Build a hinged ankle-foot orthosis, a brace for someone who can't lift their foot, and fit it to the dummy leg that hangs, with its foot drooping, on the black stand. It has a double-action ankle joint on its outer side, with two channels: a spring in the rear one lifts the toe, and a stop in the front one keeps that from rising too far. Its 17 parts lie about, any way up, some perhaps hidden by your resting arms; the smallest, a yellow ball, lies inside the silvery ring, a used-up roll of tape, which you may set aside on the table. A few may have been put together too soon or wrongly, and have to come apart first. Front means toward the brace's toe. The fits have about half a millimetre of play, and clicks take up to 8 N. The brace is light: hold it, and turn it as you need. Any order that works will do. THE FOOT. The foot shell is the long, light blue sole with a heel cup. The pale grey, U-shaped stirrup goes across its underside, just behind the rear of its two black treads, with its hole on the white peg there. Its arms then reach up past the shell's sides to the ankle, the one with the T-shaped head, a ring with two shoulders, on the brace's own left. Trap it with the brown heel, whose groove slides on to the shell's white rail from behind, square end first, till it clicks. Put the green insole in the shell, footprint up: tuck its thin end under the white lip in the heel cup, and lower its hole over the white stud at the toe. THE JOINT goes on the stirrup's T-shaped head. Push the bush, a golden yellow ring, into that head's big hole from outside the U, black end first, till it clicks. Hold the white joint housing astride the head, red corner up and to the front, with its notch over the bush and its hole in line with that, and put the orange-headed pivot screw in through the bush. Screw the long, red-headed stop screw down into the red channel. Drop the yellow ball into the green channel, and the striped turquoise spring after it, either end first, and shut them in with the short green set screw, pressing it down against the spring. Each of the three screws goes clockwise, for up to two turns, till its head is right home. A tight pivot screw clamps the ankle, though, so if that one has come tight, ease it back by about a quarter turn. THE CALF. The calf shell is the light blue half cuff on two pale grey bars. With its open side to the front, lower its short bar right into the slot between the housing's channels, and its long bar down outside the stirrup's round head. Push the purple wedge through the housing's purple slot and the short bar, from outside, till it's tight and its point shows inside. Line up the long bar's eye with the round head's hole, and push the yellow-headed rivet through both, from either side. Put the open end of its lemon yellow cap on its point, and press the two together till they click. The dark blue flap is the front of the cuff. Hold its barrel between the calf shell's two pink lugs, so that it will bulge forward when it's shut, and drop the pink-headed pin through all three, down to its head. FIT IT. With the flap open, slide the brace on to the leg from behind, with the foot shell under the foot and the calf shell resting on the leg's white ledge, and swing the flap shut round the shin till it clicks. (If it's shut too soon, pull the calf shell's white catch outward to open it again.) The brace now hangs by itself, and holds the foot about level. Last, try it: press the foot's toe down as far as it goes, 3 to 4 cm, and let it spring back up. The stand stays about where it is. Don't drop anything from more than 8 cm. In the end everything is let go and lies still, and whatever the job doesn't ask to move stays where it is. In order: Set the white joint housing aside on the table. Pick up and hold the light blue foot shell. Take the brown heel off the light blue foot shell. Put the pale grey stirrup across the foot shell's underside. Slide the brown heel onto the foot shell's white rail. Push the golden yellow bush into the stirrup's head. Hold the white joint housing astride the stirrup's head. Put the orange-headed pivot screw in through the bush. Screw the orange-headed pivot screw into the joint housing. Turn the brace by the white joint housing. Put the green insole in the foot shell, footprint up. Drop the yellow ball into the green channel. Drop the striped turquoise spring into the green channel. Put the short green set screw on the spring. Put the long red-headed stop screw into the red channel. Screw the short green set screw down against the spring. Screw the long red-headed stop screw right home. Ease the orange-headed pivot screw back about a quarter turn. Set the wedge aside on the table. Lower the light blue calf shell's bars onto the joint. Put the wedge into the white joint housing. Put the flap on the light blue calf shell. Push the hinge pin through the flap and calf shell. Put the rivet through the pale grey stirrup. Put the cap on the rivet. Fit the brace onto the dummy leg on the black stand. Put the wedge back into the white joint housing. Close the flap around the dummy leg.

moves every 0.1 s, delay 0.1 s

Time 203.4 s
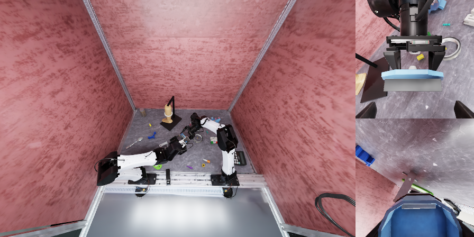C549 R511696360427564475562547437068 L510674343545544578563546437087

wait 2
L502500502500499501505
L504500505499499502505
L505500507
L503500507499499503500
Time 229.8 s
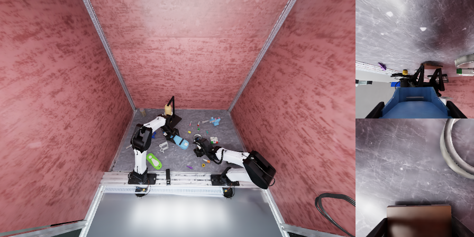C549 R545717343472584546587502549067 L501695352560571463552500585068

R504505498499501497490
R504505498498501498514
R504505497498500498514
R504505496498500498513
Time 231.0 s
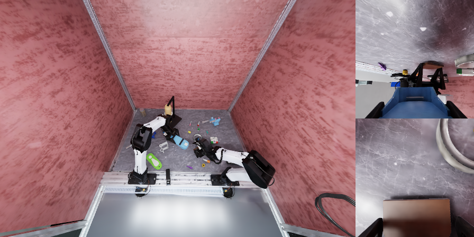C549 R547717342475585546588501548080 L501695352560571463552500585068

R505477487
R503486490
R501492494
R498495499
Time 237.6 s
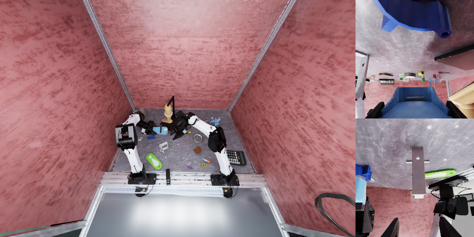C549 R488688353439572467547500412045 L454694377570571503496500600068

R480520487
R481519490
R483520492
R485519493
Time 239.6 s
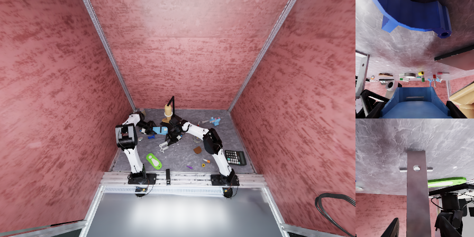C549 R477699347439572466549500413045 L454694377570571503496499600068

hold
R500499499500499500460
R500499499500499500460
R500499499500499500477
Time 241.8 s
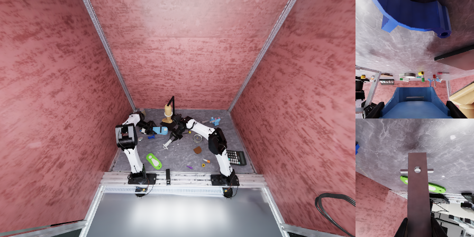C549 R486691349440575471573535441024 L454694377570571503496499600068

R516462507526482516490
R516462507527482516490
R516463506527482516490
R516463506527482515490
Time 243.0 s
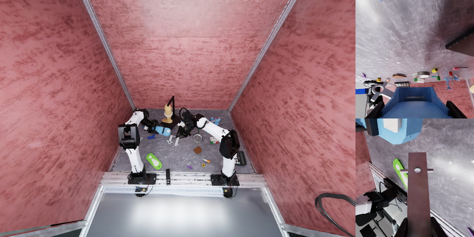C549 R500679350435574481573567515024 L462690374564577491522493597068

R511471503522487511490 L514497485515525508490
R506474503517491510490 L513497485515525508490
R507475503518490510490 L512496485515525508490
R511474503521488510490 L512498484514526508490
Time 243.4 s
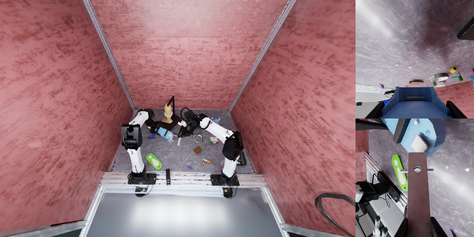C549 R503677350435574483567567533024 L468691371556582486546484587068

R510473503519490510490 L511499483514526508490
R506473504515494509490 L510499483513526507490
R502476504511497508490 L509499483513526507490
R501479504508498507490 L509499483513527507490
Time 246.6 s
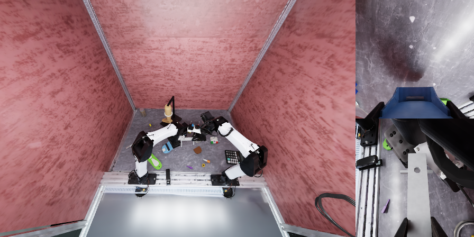C549 R526668340434575491506516599024 L490694344479598504545514412068

R482484526513501510490 L520493487501515493490
R482484528513502510490 L520494487500513492490
R482484528513502510490 L521494486500512492490
R482484528514502510490 L521494486500512492490
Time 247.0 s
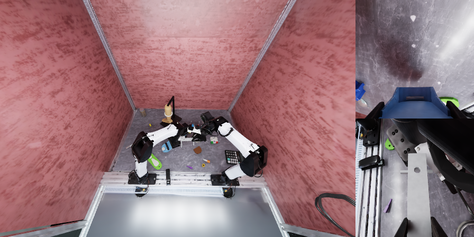C549 R526668340434575491505517598024 L490694344478597506542515410068

R482484528514502510490 L521494486500512492490
R482484528514502510490 L521494486500511492490
R482484528513502510490 L521494486500511492490
R482484528513502510490 L521494486500511492490
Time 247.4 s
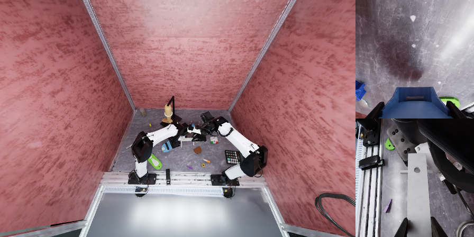C549 R526667340434575491505517598024 L490694344478597506541515410068

R482484528513502510490 L521494486500511492490
R482484528513502510490 L521494486500511492490
R482484528513502510490 L521494486500511492490
R482484528513502510490 L521494486500511492490
R482484528513502510490 L521494486500511492490
R482484528513502510490 L521495486500511492490
R493485526513502510490 L512495493500507492490
R504485524513502510490 L504495500500503492490
R516485516513501510490 L496495505500499492490
R526487508512502508490 L487496509499495493490
R532492494509501505490 L482496508499495497490
R534495486506501501490 L474498505498495502490
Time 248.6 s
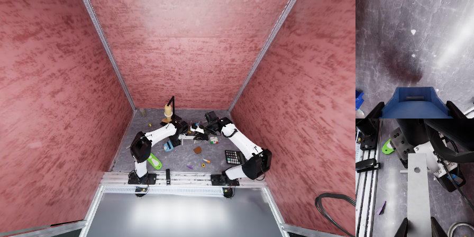C549 R531664342427569499505507600024 L492693347489599506545510411068

R530499482 L475498503499497504490
R522505477497498498490 L486499501
R519509477494498498490 L491498501
R517509479493498498490 L492498501
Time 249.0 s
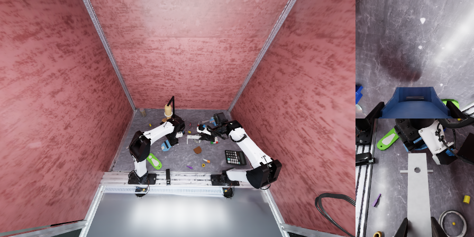C549 R540662340428569506507499600024 L487693348486599502548509413068

R514507479493498499490 L493498502
R511505480493498500490 L493498502
R508505481492499500490 L493498502
R507505481492499501490 L494497502503500500490
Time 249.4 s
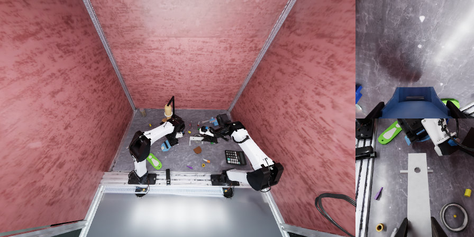C549 R543662338429570506507498600024 L486694347485599501547508412068

R507505481492499501490 L496495504504500500490
R509505481492499501490 L499496504503500500490
R506504482492499501490 L501498504
R503504484492498501490 L501500503
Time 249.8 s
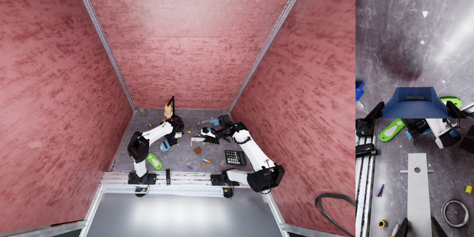C549 R546663337429570507507498600024 L485692348485599504547510412068

R501504484492498502490 L502500503
R500504486492499502490 L502501502
R500504486491499502490 L502500502
R500503486491500501490 L502500501
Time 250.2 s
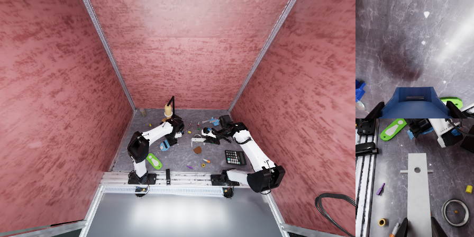C549 R546663336429570505506498600024 L485692348485599504547511412068

R500503488492500501490
R500502492494500501490
R500502495496500501490
hold
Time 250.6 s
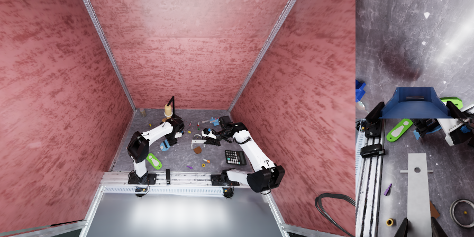C549 R546663333428569501506505600024 L485692348485599505547511413068

hold
L500502500
L500502500
L500502499
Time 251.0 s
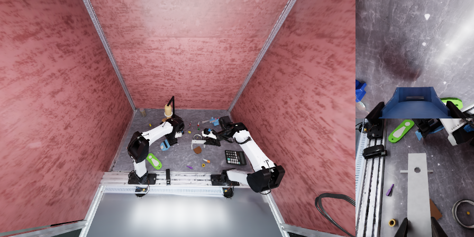C549 R546663333428569500506506600024 L486692348485599505547511413068

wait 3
L498501494500507504490
L496502489500514509490
L492502486500520513490
L489503482500523516490
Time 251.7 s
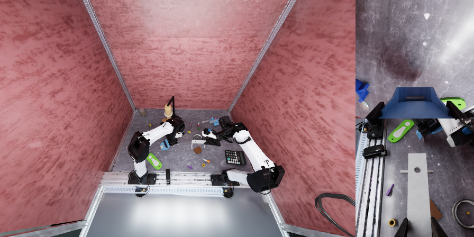C549 R546663333428569500505506600024 L486692348482598508539514409068

L484503482499523517490
L482500483500523518490
L482497485500524518490
L483495486500524518490
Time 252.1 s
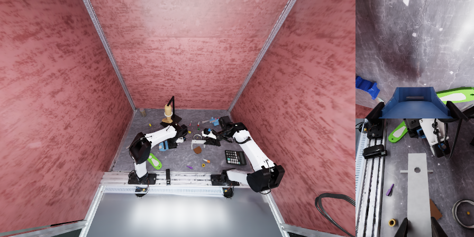C549 R546663333428569500505506600024 L484694343469594512515518403068

L482493487500524518490
L482491488501524518490
L481490488501524518490
L481488489501524518490
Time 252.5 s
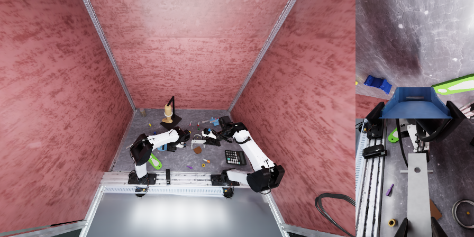C549 R546663333428569500505505600024 L482695340460589521490518402068

L481487491501524519490
L482486492501524519490
L482486492501524520490
L482486493501524520490
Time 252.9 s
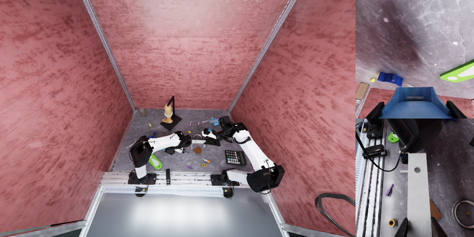C549 R546663333428569500505505600024 L481693337453583531465516407068

L483485494501524521490
L483484495501524521490
L486484495501525520490
L487484495501525520490
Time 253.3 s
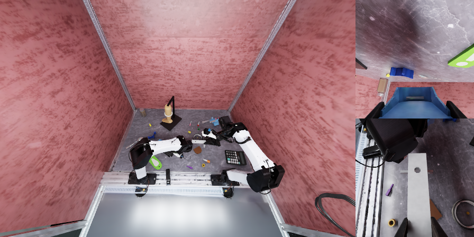C549 R546663333428569500505505600024 L479692335449575543444509418068

R496501510501499500490 L497489497501526516490
R491501520502498500490 L506493499500527513490
R488501529503498501490 L518499501499528508490
R486496535506498502490 L528503503499528504490
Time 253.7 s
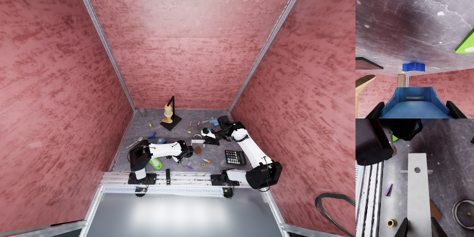C549 R545667337428569498505509599024 L482691333453570554424500435068

R484492536508497503490 L535504503499529501490
R482490535509497503490 L538504503499529500490
R475493529508497503490 L540503501500530500490
R469495523507497503490 L541502500502530500490
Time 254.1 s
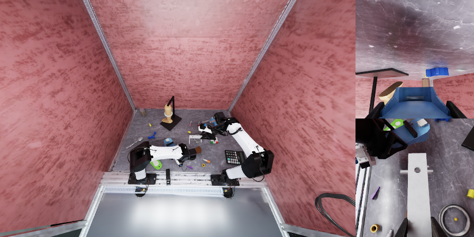C549 R541668347427569499503504600024 L494694333470573561410498457068

R461497512505498503490 L543499498503530499490
R457499506505500503490 L543497497504529499490
R456503501505502502490 L544494497505528498490
R459511499503503501490 L543493496506528498490
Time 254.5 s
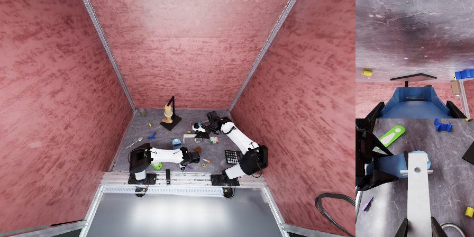C549 R528670347425567496497503600024 L507696331489574566401499484068

R474519501504505500490 L529492498506520498490
R485523505505506500490 L517492500505512498490
R494524508506506500490 L507491502505506498490
R497519508507504500490 L503491502504503498490
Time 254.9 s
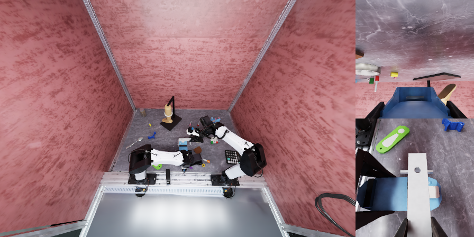C549 R522680344426567495499507600024 L513697329499574568400498500068

R497513508508503500490 L501490503505502498490
R496504509509502501490 L500490502504501498490
R496502509508502501490 L499492502504501498490
R497501509508502501490 L500494501503501499490
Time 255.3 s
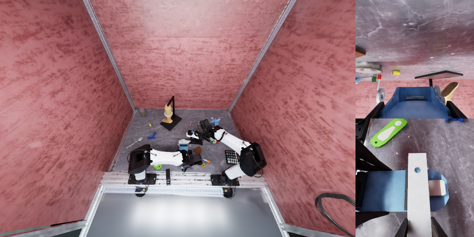C549 R523686344426567496500506600024 L514695330501572570400499502068

R498502508507502500490 L500498500
R499503508507502500490
R499502509506502500490
R499503509506502500490
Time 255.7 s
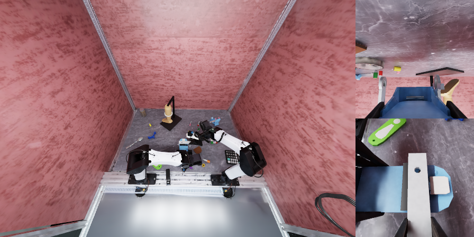C549 R523689344425567497500505600024 L514694330502570571400500502068

R499503509506502500490
R499502508506502499490
R499500508505502499490
R499499508505502499490
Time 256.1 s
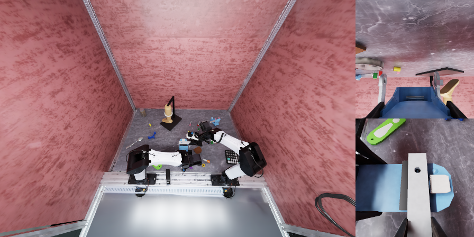C549 R523690344425566498500504600024 L514694330501570571400499502068

R500499508505502499490
R499499507505502499490
R499499507504502499490
R500499506504502499490
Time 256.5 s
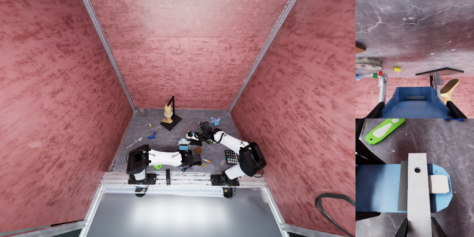C549 R523690345425566499501502600024 L514694330501570571400499502068

R500498505503502499490
R500498503
R499497502
R499497500
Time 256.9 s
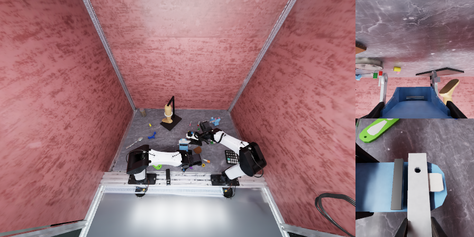C549 R523691347426567502503500600024 L514694330501570571400500502068

R499497500
R499497499
R499497499
R499497499
R499498499
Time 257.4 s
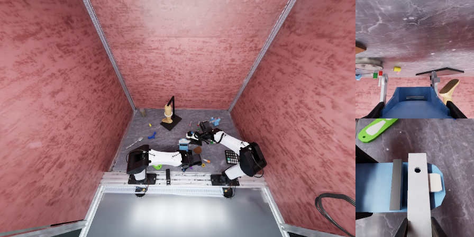C549 R523690347426567503503499600024 L514694330501570571400500502068

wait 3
R498500497
R496500495501499501490
R495501493
R496502494
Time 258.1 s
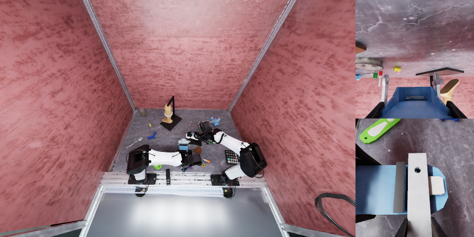C549 R522690345426567502501499600024 L514694330501570571400500502068

R497502498
R499502500
R500503501
R501503501
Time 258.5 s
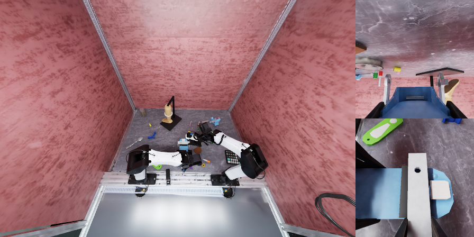C549 R521690344425566502501499600024 L514694330502571571400500503068

R501503501
R501502501
R501502501
hold
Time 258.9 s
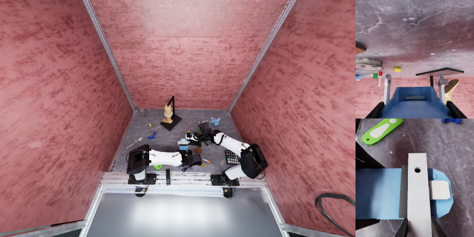C549 R521690344425566502501498600024 L514694330501571571400499503068

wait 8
R503502502
R505503504500502500490
R504503503
R504503502
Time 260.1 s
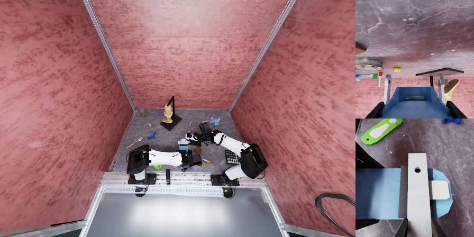C549 R521690345425566503502498600024 L514695330501571571400499503068

R502501502
R500498501
R499496501 L498501501
R499496501 L498501501
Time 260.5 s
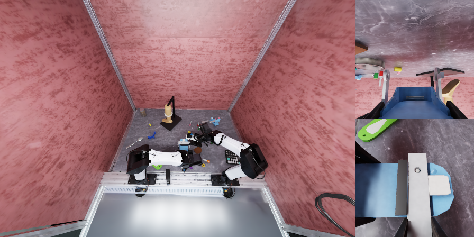C549 R522692345426567504503498600024 L514694330502571571400500503068

R499496501 L498501501
R499496501 L498501500
R498496501 L498501500
R498496501 L498501500
R498496501 L497501500
R498497501 L498501500
R498497501 L498501500
R498497501 L498502500
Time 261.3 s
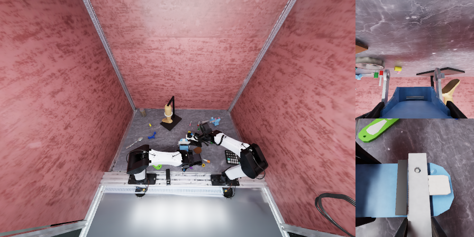C549 R522691345426567503503499600024 L514694330502570571400500503068

R498497501 L498501499
R498497501
R498497501
R499498501
R499498501
R499498501
R499498501
hold
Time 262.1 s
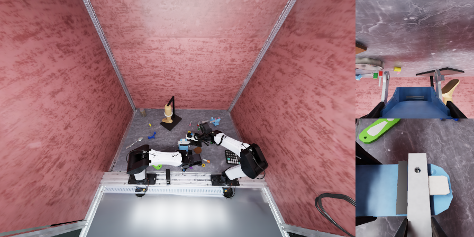C549 R522691345425566503503498600024 L514694330501570571400500502068

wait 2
R501502499
R501502499
R501504499499499499490
R500506500498499499490
R499508499497498499490
R497509498497498499490
